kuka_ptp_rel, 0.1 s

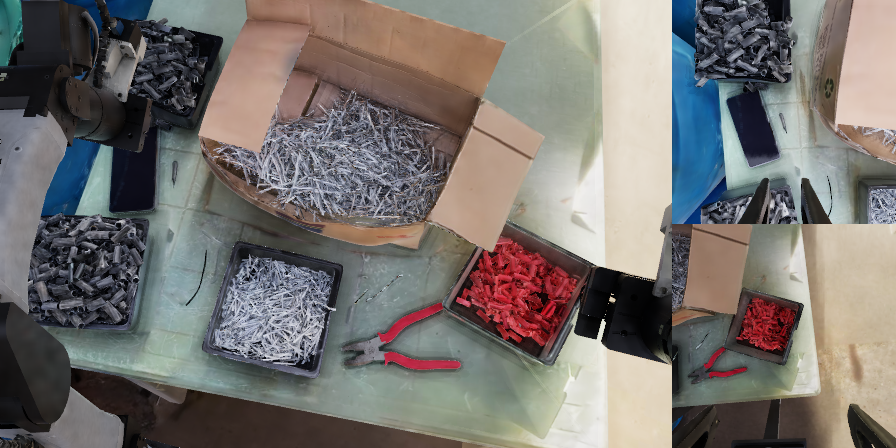R joints -13 77 98 -84 -5 -11, 273 -276 316, 45 -1 -89, -1 -100 0, 93. L joints 16 98 91 -56 7 15, 406 327 207, 46 1 -89, 0 -100 -2, 24. Camera 51 -32 896, 37 9 -92, 24 -97 0

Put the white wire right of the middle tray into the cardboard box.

R: GRIP(93.2)
L: PTP_REL {A1 0.56, A2 -0.10, A3 -0.15, A4 0.03, A5 0.34, A6 0.64}
L: GRIP(23.9)
